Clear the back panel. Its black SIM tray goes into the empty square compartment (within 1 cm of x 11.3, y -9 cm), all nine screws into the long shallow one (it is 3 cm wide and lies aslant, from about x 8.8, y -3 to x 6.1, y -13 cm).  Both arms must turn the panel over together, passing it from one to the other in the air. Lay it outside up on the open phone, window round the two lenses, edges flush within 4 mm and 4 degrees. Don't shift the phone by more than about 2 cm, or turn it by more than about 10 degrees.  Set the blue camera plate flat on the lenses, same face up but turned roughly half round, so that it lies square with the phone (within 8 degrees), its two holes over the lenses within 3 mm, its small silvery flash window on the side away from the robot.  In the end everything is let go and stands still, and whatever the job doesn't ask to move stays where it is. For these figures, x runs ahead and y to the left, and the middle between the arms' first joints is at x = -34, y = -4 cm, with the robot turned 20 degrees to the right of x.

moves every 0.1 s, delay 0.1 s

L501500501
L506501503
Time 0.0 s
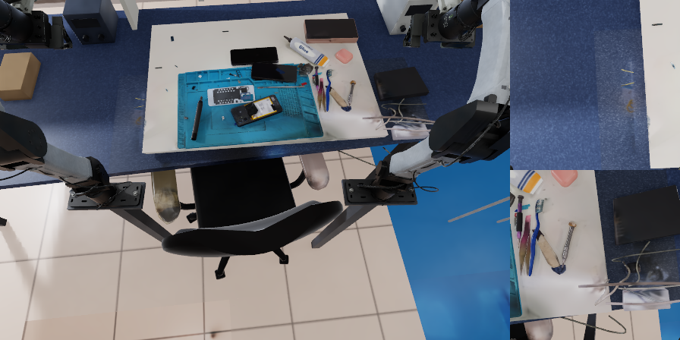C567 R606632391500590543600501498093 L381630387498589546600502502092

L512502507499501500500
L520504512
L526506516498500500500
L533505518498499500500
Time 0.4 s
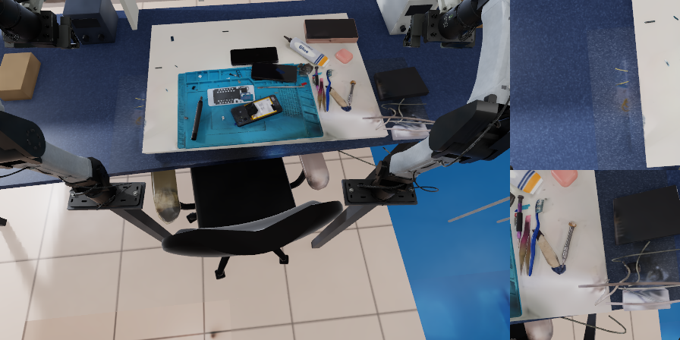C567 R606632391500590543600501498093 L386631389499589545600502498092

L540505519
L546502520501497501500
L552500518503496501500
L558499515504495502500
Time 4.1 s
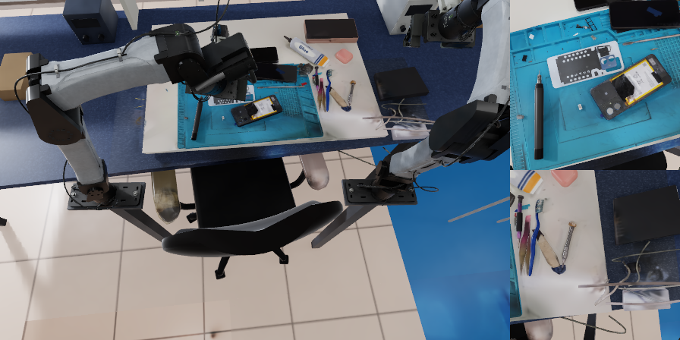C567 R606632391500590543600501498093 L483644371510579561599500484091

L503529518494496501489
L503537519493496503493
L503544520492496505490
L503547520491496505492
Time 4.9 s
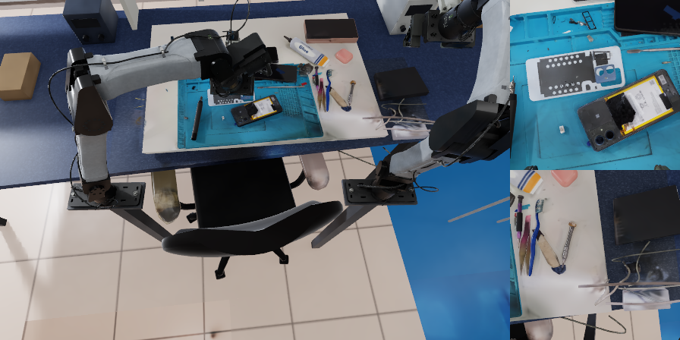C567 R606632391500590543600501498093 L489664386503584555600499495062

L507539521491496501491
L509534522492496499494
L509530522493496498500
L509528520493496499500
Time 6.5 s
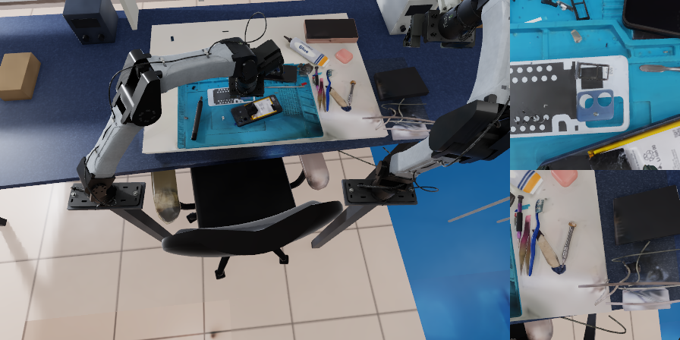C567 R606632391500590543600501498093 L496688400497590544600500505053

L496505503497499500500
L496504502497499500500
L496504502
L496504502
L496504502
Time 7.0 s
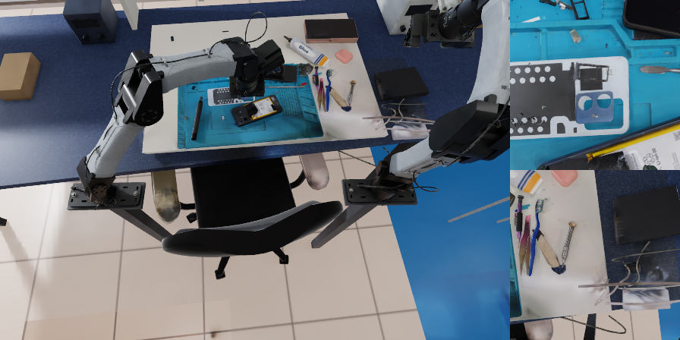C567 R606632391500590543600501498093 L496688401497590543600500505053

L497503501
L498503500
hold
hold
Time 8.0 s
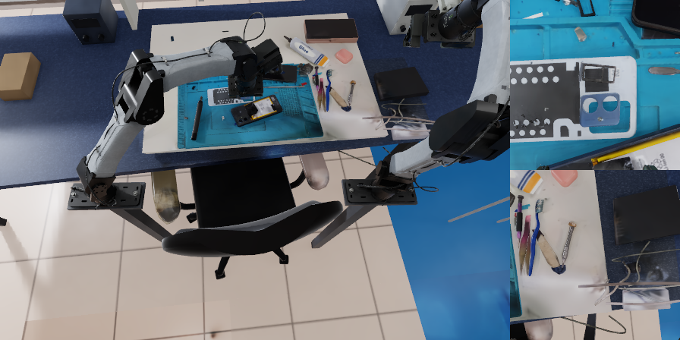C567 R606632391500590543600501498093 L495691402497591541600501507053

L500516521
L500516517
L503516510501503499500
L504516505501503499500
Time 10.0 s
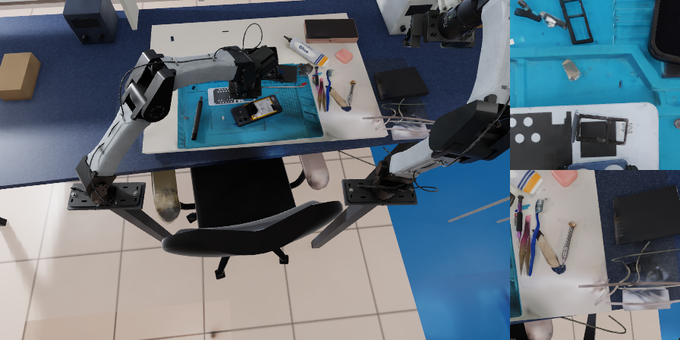C567 R606632391500590543600501498093 L494703410497590544600500506033

L501503497
L501503497
L502494498499500498506
L504485499500501497500
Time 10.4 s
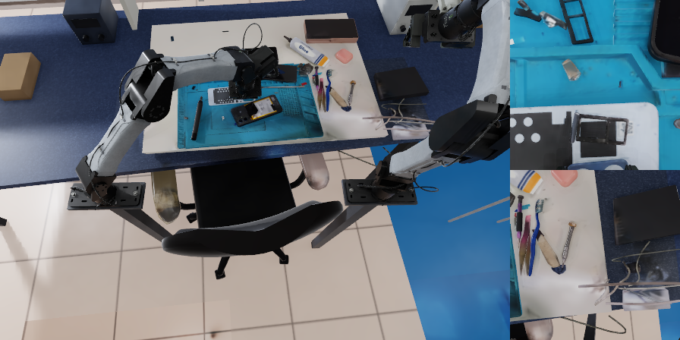C567 R606632391500590543600501498093 L494703410497590544600500506033

L506470499502501494500
L508456500504501492500
L509445501506501491500
L509435505509501490500
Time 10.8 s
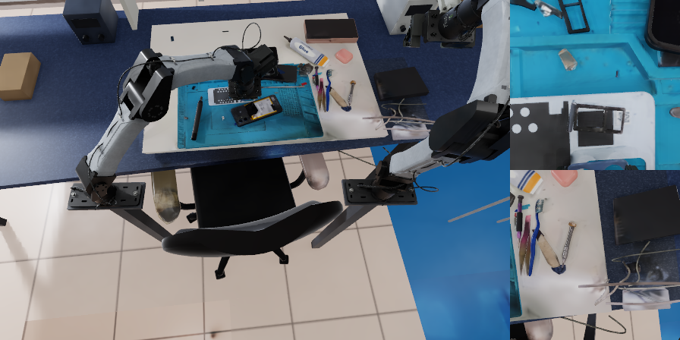C567 R606632391500590543600501498093 L495702409500591541600497505033

L508437504510504491500
L507444501509508493500
L506456495509514496500
L506465491508520497500
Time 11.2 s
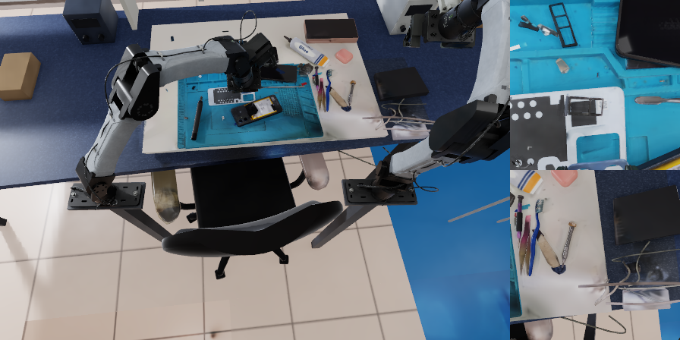C567 R606632391500590543600501498093 L496692408508590544600491500033

L506470486508524499500
L508471483507527500500
L509472482507529501500
L510473482508530500500
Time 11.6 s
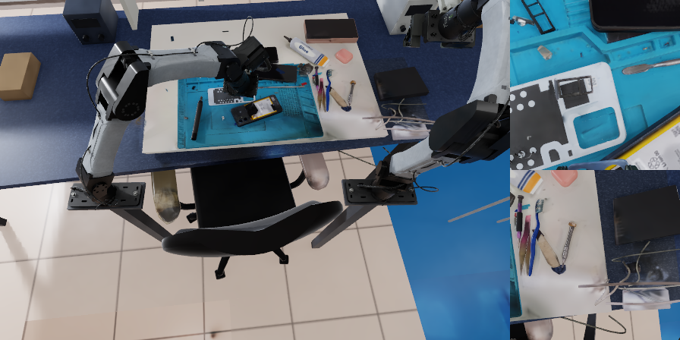C567 R606632391500590543600501498093 L496692402518590540596492475033

L509474483508530500500
L509474482507530500500
L510473482507530499500
L511473482508530498500
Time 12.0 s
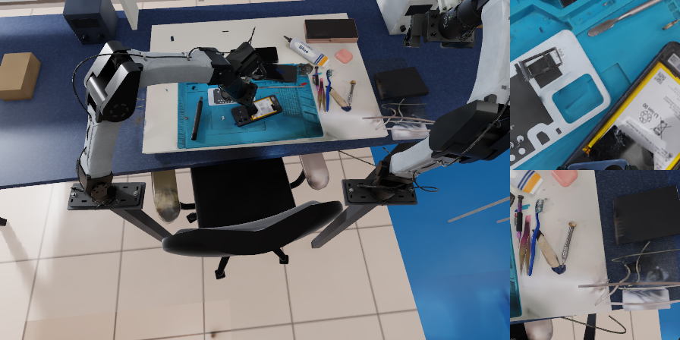C567 R606632391500590543600501498093 L496693396526590534587494451033

L511473482508530498500
L511473482507530498500
L512473482507530498500
L512474482507530497500
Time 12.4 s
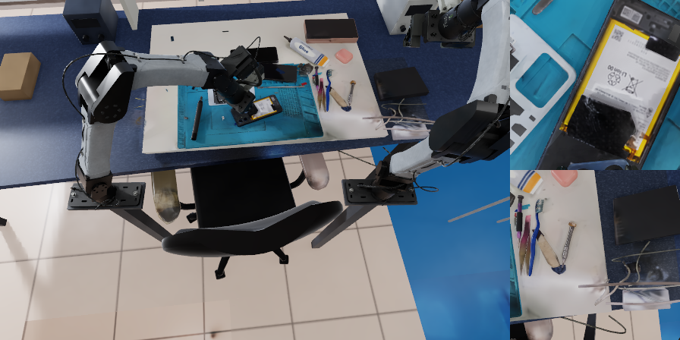C567 R606632391500590543600501498093 L496694389532591526570495429033

L512474481508530497500
L512474481508530497500
L512474481507530497500
L512474481507531497500
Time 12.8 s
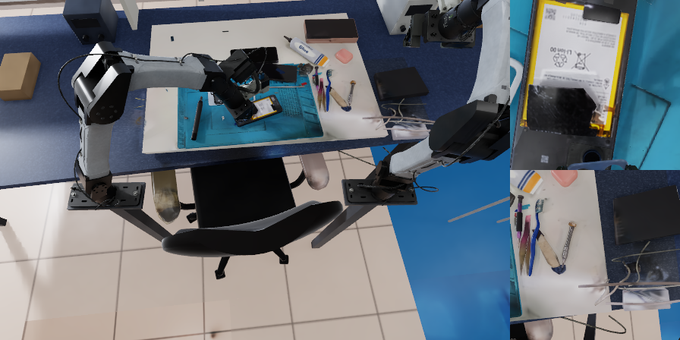C567 R606632391500590543600501498093 L497695383537592515547496412033

L510476481507531496500
L511477481507531496500
L510485482506529496500
L511492483506527496500
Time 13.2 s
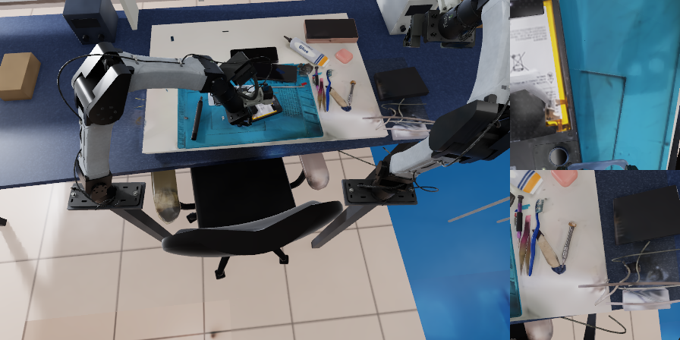C567 R606632391500590543600501498093 L498695376539592504520496402033

L510499487506521496500
L509505491506516496500
L508502496505510497500
L507503499504506498500
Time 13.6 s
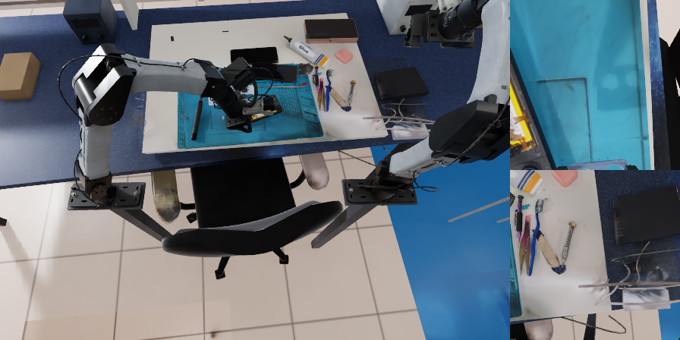C567 R606632391500590543600501498093 L499698372541591498501497400033

L508504501503504498500
L507505501503503498500
L507502501503502498500
L507500502503501498500
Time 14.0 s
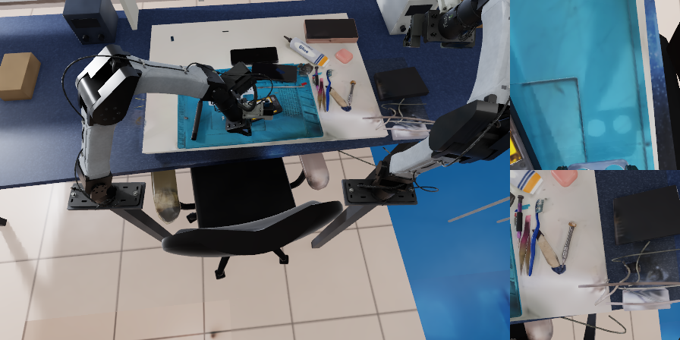C567 R606632391500590543600501498093 L499701371541591497498497400033

L508499503503501498500
L507501503503501498500
L507501502503501499500
L507500502503501499500
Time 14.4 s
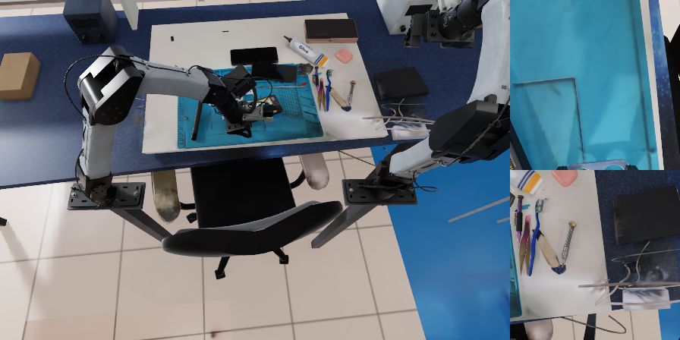C567 R606632391500590543600501498093 L499703371542591497497498400033

L507501503503501499500
L506501502503501499500
L505501502503501499500
L504501501
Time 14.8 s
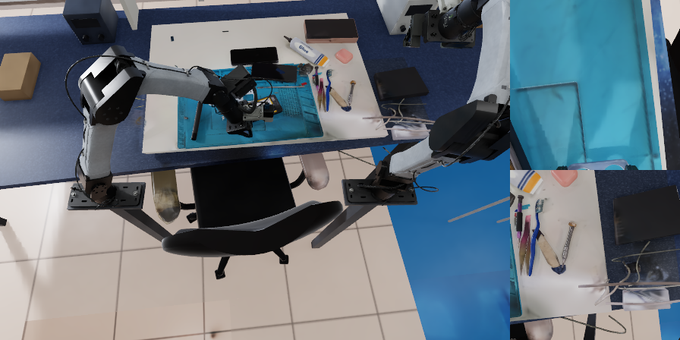C567 R606632391500590543600501498093 L500704371543590497497498400033

L503501501
L503501501
L503501501
L503501501
L502501501
L502501501
L502500501
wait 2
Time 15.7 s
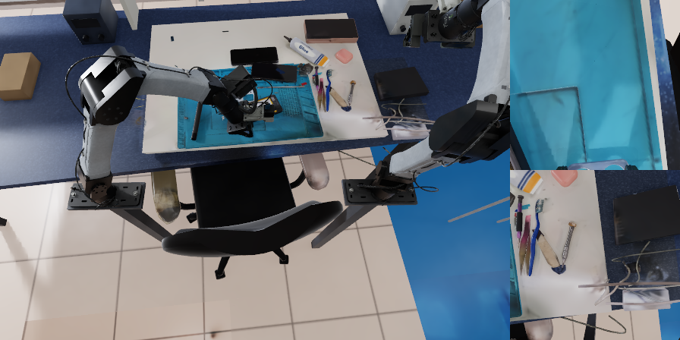C567 R606632391500590543600501498093 L500704371543590498497499400033

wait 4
L501500501501500501514
L501500501501500501514
L501500502501500501508
L500500504
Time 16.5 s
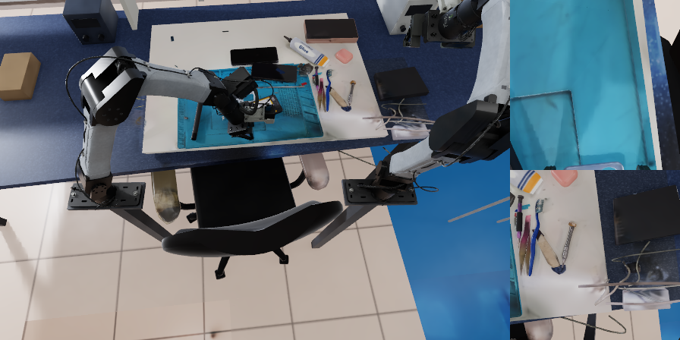C567 R606632391500590543600501498093 L501704370543590498495500400046

L500500504
L500500504
L502492504501499499500
L503483505502499497500
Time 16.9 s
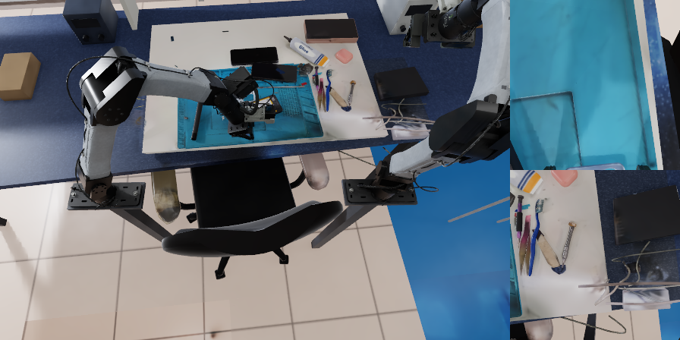C567 R606632391500590543600501498093 L501704371543590498495500400046

L505470506504499494500
L507457507506499491500
L507449508506499490500
L508442508506499488500
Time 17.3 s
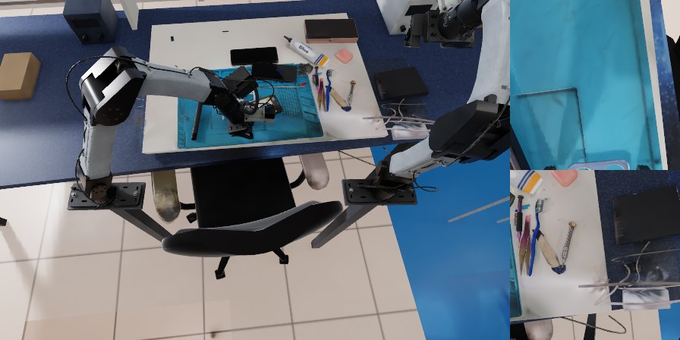C567 R606632391500590543600501498093 L500702372543590500496502400046

L507448512505500489500
L505457516504500491500
L501465526503500493495
L499467534503500493495
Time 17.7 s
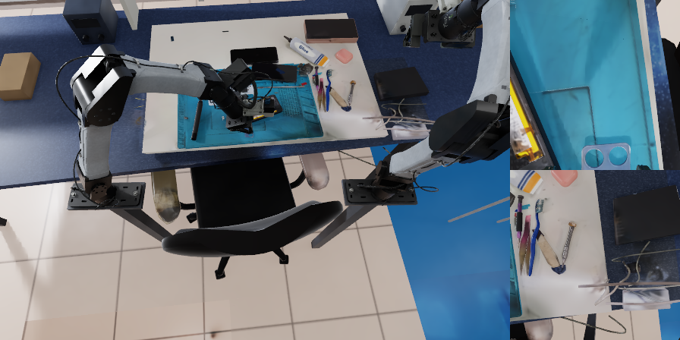C567 R606632391500590543600501498093 L500697373544590502497504400045

L498470540503501493493
L497477540501502495500
L495482539500503496494
L496482539500503496500
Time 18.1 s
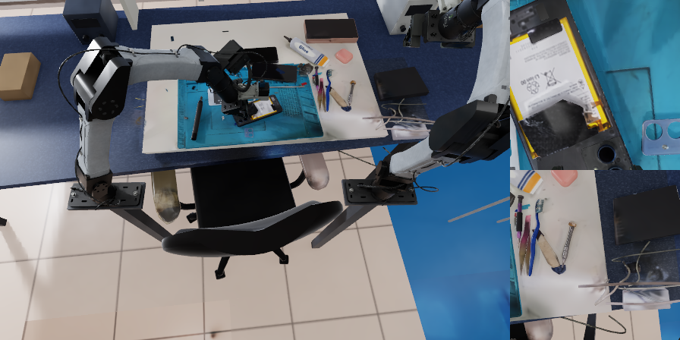C567 R606632391500590543600501498093 L496694386542590503499504400037

L496480540501503495494
L497479541502503494495
L496480540501503495495
L496481538501503495500
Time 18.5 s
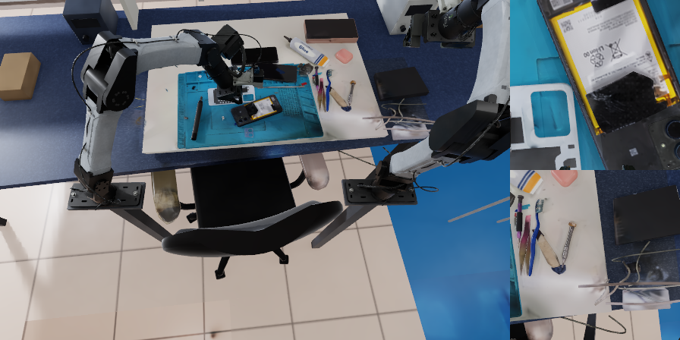C567 R606632391500590543600501498093 L491694398539592502499502400030

L500481528502503494500
L502480523502503494500
L503479520502503494500
L503479521502503494500
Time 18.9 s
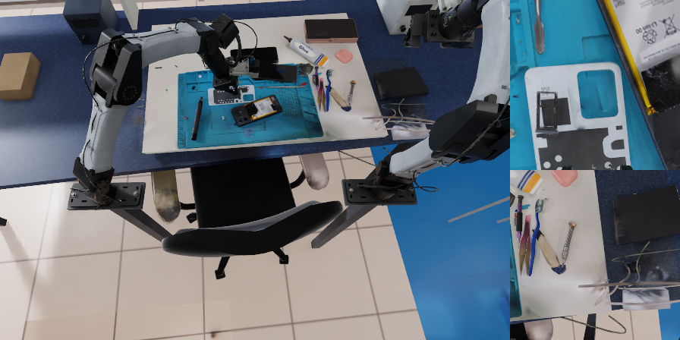C567 R606632391500590543600501498093 L488695407538593501498501400028

L502481518502502494500
L502481515502502494500
L503481512501502494500
L504480512501501494500
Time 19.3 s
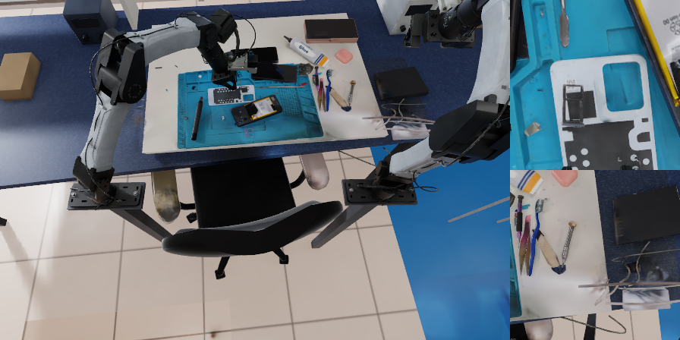C567 R606632391500590543600501498093 L486695411537593500497501400028

L504481513502501493500
L504481511502501493500
L504481510501501494500
L504481510501501494500
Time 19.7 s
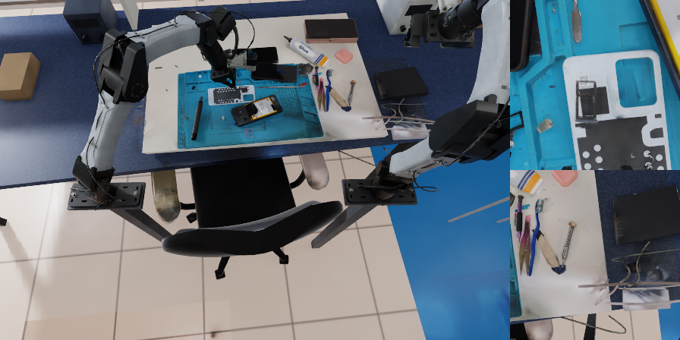C567 R606632391500590543600501498093 L486695414536593500497501400028

L505480509502501494500
L504481506502500493500
L505480505502500493500
L505481504501500494500
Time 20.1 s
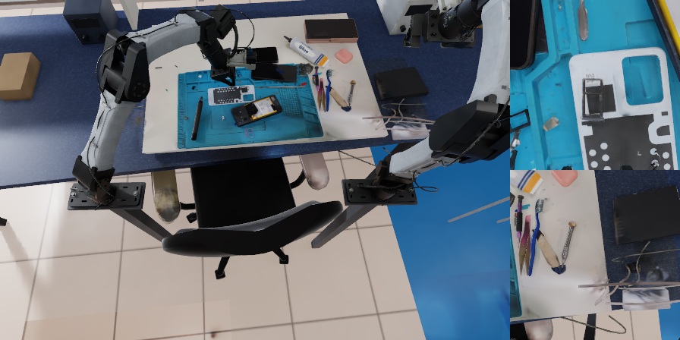C567 R606632391500590543600501498093 L485695415536593500497501400028

L504481504501500494500
L504481504501500494500
L504482504501500494500
L504483503502500495500
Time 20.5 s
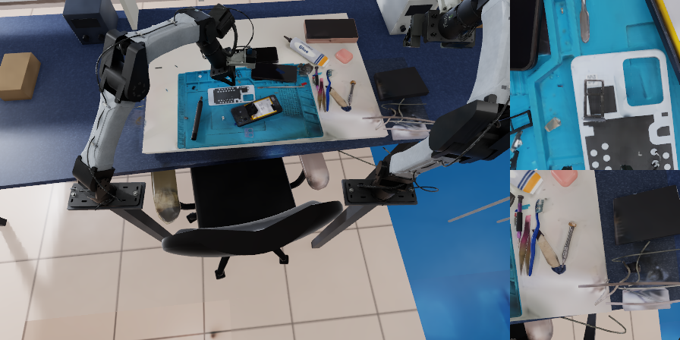C567 R606632391500590543600501498093 L486694415538592499497500400028

L504485502502501496500
L503486502503501497500
L503487502503500498500
L502489502
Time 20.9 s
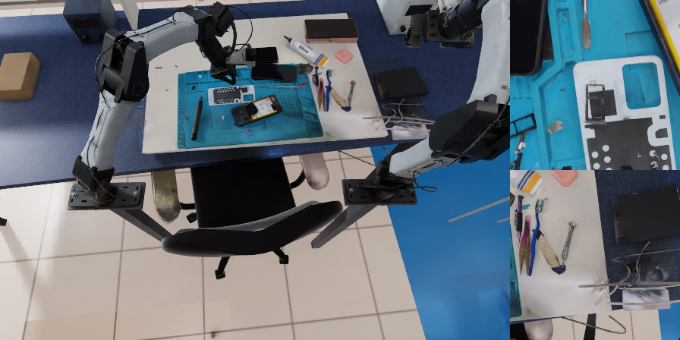C567 R606632391500590543600501498093 L486693416541591499496500400028

L501493501
L500498501
hold
hold
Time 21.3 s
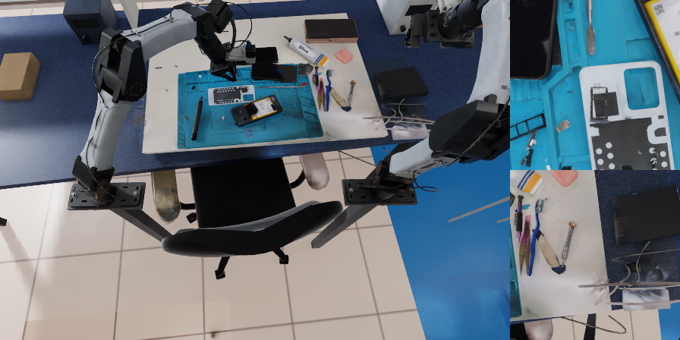C567 R606632391500590543600501498093 L487690416542591501496502400028

hold
L503504500
L506506499
L512512498500501501500
L518519497
L520527495
L517538493496500504500
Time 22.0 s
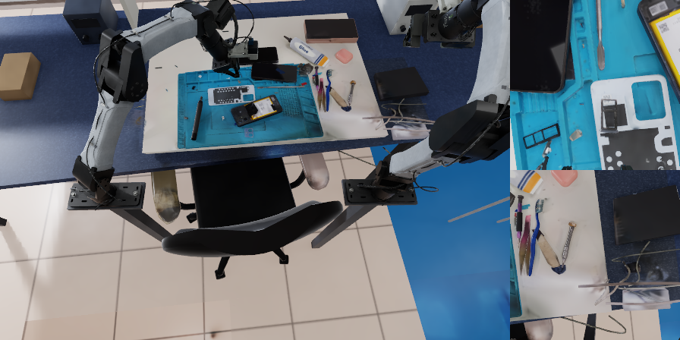C567 R606632391500590543600501498093 L490687418545589504495507400028

L508546493494499505500
L502546496495499505500
L499544496495498504500
L496546493494499505500
